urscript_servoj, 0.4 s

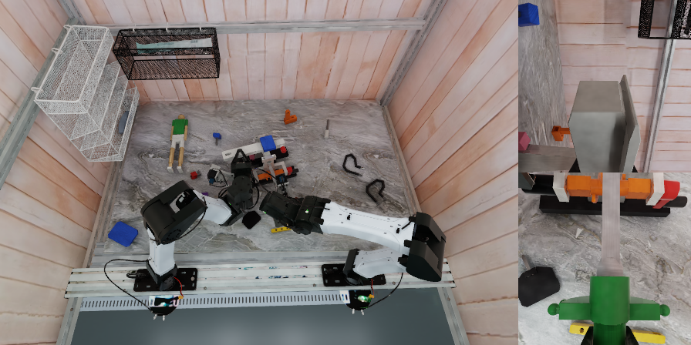R joints 64 74 54 -48 27 44, 193 -85 130, 55 10 -83, 25 -97 5, 20. L joints -50 111 44 67 -55 -91, 383 56 154, 100 7 -1, 1 1 100, 24. Camera -148 -5 966, 49 0 -87, -2 -100 -1
servoj([1.1141, 1.2869, 0.9364, -0.8325, 0.4783, 0.7596]) # right
rq_move(199) # right
servoj([-0.8782, 1.9299, 0.7616, 1.1743, -0.9577, -1.5839]) # left
rq_move(188) # left

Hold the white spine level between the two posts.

servoj([1.1057, 1.2737, 0.9315, -0.8445, 0.4543, 0.7512]) # right
rq_move(255) # right
servoj([-0.8794, 1.9285, 0.7650, 1.1565, -0.9625, -1.5949]) # left
rq_move(255) # left
